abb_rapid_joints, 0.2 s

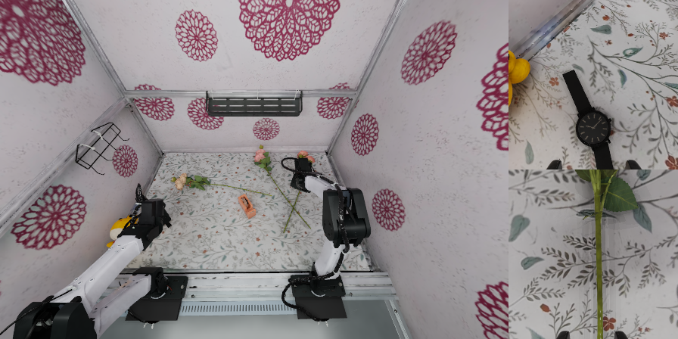R joints 3 108 68 -23 13 25, 440 -314 65, 48 -20 -85, -42 -91 -2, 31. L joints -1 57 25 -19 -29 -29, 256 380 99, 56 48 -68, 63 -78 -3, 43. Camera -62 -60 797, 64 0 -77, -1 -100 0
T_ROB_R: MoveAbsJ [3.1,107.6,68.5,-23.2,12.9,25.3], vmax, fine, tool0;
T_ROB_R: g_MoveTo 31.1;
T_ROB_L: MoveAbsJ [-0.8,57.4,25.2,-19.5,-29.2,-29.2], vmax, fine, tool0;
T_ROB_L: g_MoveTo 43.3;

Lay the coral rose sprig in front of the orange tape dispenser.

T_ROB_R: MoveAbsJ [2.8,111.4,66.3,-19.7,12.9,25.0], vmax, fine, tool0;
T_ROB_R: g_MoveTo 30.4;
T_ROB_L: MoveAbsJ [4.1,56.4,29.1,-19.0,-19.5,-18.3], vmax, fine, tool0;
T_ROB_L: g_MoveTo 43.8;
